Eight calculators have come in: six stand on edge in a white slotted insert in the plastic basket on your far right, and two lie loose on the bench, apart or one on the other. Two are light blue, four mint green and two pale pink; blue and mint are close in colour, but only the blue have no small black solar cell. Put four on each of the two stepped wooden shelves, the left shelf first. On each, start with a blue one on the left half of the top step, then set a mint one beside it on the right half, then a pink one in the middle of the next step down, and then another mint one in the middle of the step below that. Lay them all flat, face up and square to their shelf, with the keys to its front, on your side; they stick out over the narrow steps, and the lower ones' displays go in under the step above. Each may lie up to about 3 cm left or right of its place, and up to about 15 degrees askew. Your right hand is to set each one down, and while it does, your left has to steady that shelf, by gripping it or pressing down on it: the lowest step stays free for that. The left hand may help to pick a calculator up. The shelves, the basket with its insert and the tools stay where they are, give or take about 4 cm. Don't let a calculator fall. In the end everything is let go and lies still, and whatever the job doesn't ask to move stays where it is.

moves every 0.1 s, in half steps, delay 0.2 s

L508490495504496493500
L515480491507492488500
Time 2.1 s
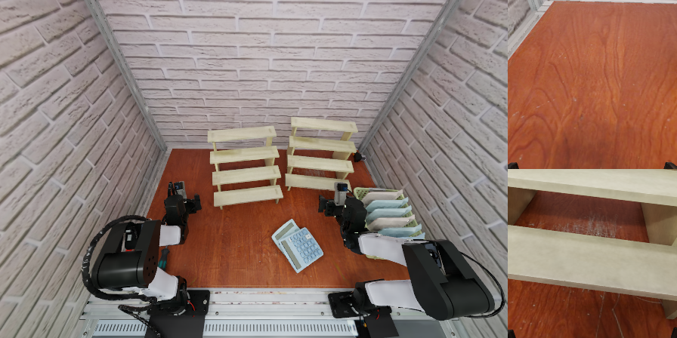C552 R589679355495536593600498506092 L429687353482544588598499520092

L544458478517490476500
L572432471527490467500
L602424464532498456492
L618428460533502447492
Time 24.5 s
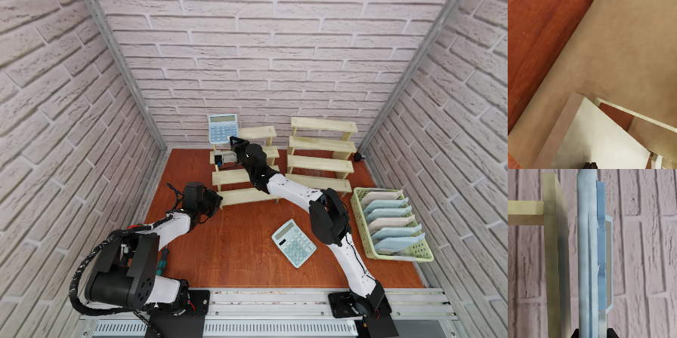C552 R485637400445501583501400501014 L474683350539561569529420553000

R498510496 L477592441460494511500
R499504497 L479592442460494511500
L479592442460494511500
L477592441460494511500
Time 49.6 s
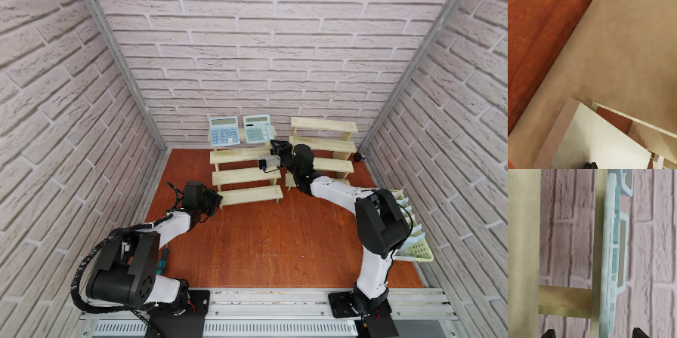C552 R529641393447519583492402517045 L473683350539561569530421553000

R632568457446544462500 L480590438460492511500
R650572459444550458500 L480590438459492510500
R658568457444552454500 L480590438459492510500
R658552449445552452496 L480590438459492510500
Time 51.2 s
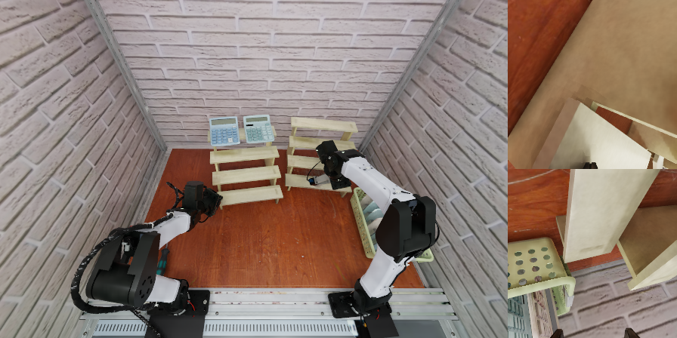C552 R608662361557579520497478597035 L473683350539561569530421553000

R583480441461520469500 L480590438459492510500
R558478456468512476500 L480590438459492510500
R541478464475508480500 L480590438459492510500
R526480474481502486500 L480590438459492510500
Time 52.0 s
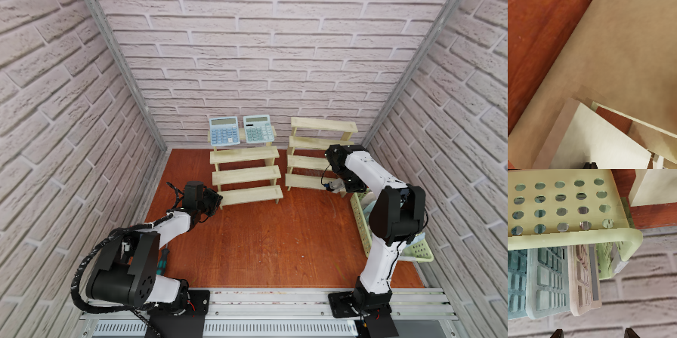C552 R621662355570571496511495599035 L473683350539561569530421553000

R514482481485498491500 L480590438459492510500
R512486481486498492500 L480590438459492510500
R508490486490498494500 L480590438459492510500
R504496490490498496500 L480590438460492511500
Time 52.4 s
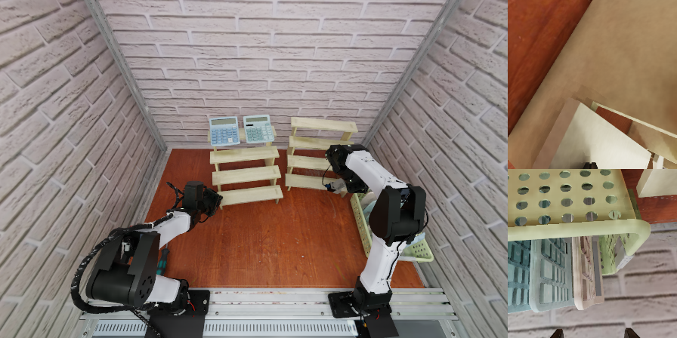C552 R623661353572569494511497599035 L473683350539561569530421553000

R501498494 L480590438459492510500
L480590438459492510500
L480590438459492510500
L480590438459492510500
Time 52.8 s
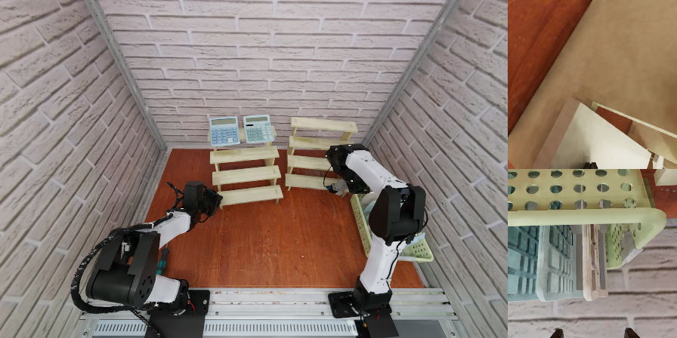C552 R623660352573568491511501599035 L473683350539561569530421553000

L480590438459492510500
R505506508504500500500 L480590438460492511500
R512510515506498501500 L480590438460492511500
R530526516509498501500 L480590438459492510500
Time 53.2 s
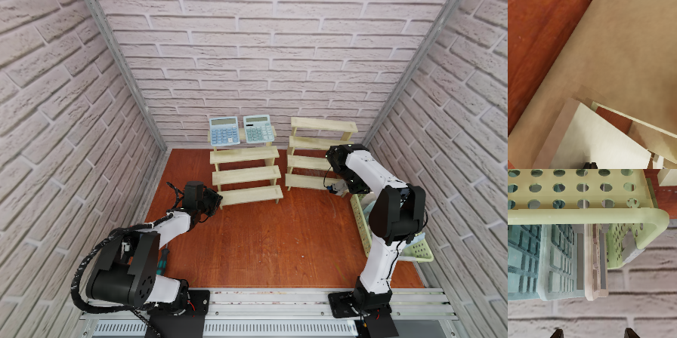C552 R623660352573568491510502599035 L473683350539561569530421553000

R543540515509498501500 L480590438459492510500
R549550504504500500500 L480590438459492510500
R548542502507500500500 L480590438459492510500
R536528503507500500500 L480590438460492511500
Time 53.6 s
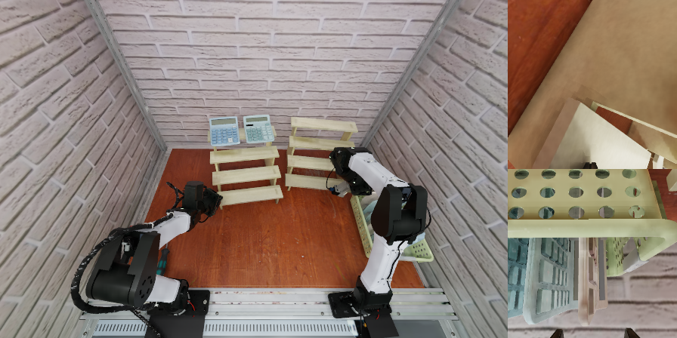C552 R630666352573568489511503599035 L473683350539561569530421553000

R525518501507498500500 L480590438459492510500
R511504505510498499500 L480590438459492510500
R505500503510498499500 L480590438459492510500
R501492503510498499500 L480590438459492510500
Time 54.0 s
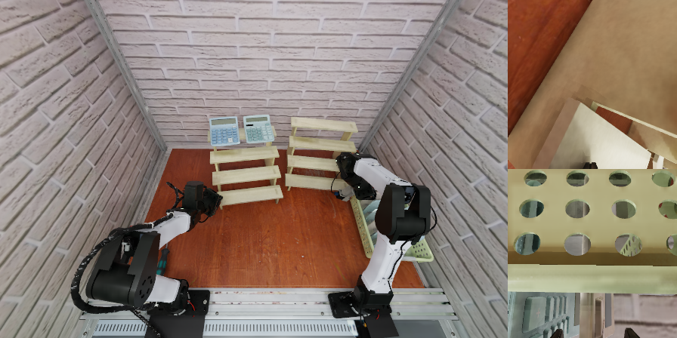C552 R635672351573568488512505599035 L473683350539561569530421553000

R501488503510500499500 L480590438459492510500
R502486501510500499465 L480590438459492510500
R500486500509500501464 L480590438459492510500
R500486500509500501486 L480590438459492510500
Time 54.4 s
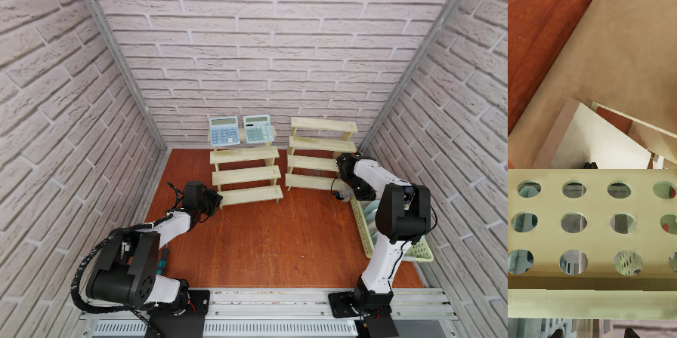C552 R635672351573568489511505599015 L473683350539561569530421553000

R500486500507500500489 L480590438459492510500
R500488500507500500489 L480590438459492510500
R499492502504500500489 L480590438459492510500
R499492497500500500490 L480590438459492510500
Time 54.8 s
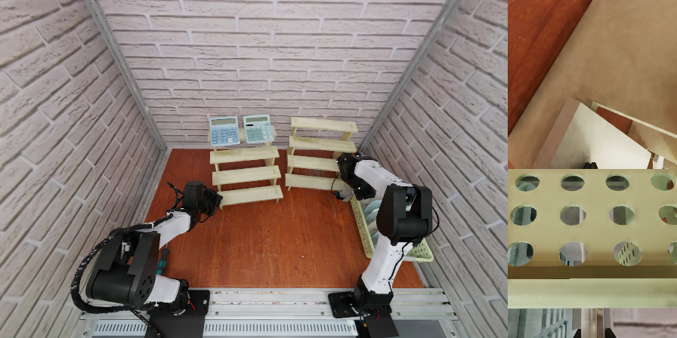C552 R635671351573568491511502599012 L473683350539561569530421553000

R497488493494500501490 L480590438459492510500
R496464491493500500490 L480590438459492510500
R494440487490500501490 L480590438460492511500
R495404492493500500490 L480590438460492511500
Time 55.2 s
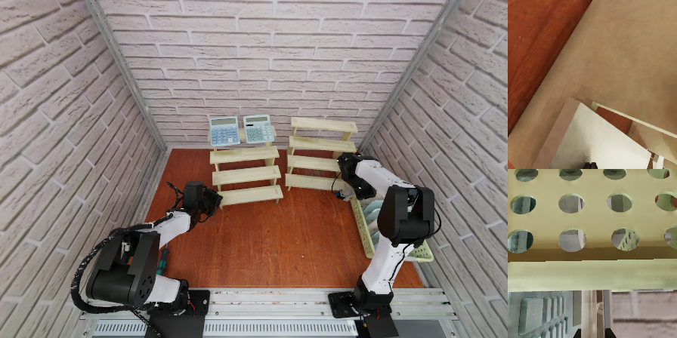C552 R635670351573568490511502599012 L473683350539561569530421553000

R494380491 L480590438459492510500
R495362490506500499490 L480590438459492510500
R494356482514500499490 L480590438459492510500
R479364480528496503490 L480590438460492511500
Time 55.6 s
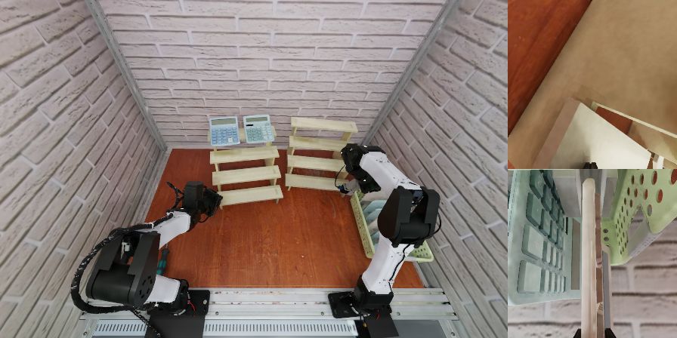C552 R635654353573568492511500599012 L473683350539561569530421553000

R463376487541492506490 L480590438459492510500
R424404509549480516490 L480590438459492510500
R391426536555468525490 L480590438459492510500
R361446558559458534490 L480590438460492511500
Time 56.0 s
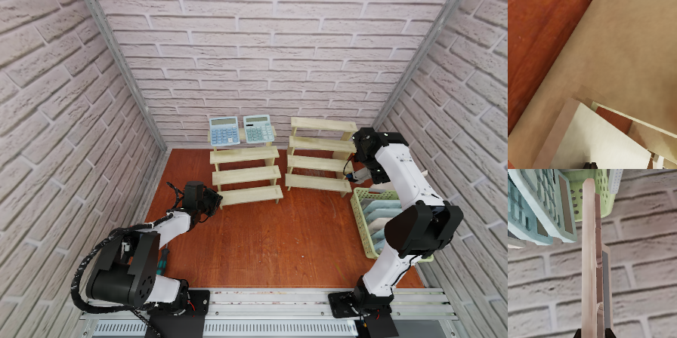C552 R632634349572569507508481598012 L473683350539561569530421553000

R346460567560452540490 L480590438459492510500
R339466567560448544490 L478590437459492510500
R331464568559446548490 L480590438459492510500
R328460561559444553490 L480590438459492510500
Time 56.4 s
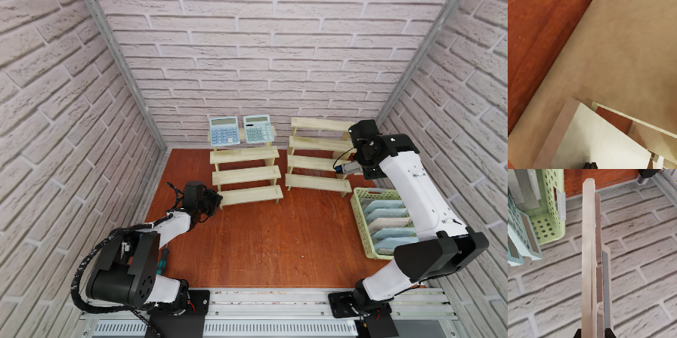C552 R611626353554573541492456589012 L473683350539561569530421553000

R324454553557442556490 L480590438460492511500
R319458539552438556490 L480590438460492511500
R313456528548434555490 L480590438459492510500
R310460514543430552490 L480590438459492510500
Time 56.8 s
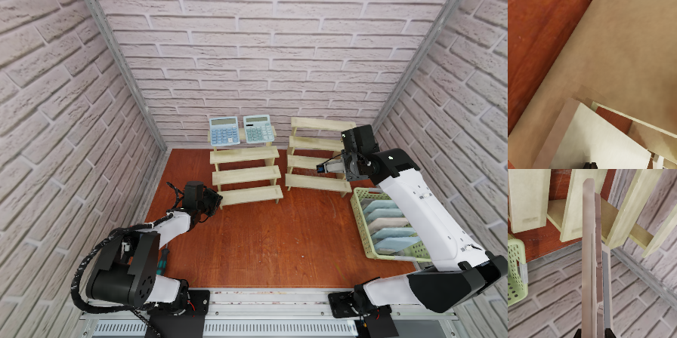C552 R589625356523570567481435574012 L473683350539561569530421553000

R305460504541428551490 L480590438459492510500
R302460493540426550490 L480590438459492510500
R300458485538426549490 L480590438460492511500
R301456483538428552490 L480590438460492511500
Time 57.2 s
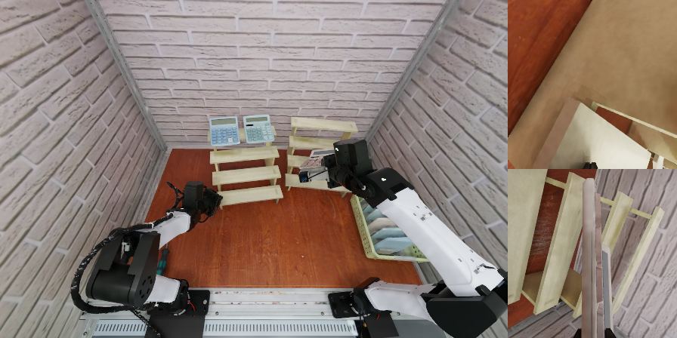C552 R565627354486563576473424559012 L473683350539561569530421553000

R302456481540430553490 L480590438459492510500
R311462489538438556490 L478590437459492510500
R319466496537444558490 L480590438460492511500
R339482513532454559490 L480590438459492510500
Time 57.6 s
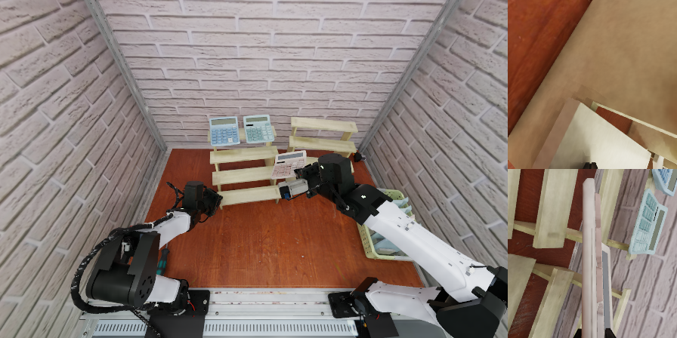C552 R540632349452552571471415543012 L473683350539561569530421553000

R357502522525460558490 L480590438459492510500
R388512525520470552490 L480590438460492511500
R408506523517476548490 L480590438459492510500
R429490515518480544490 L480590438459492510500
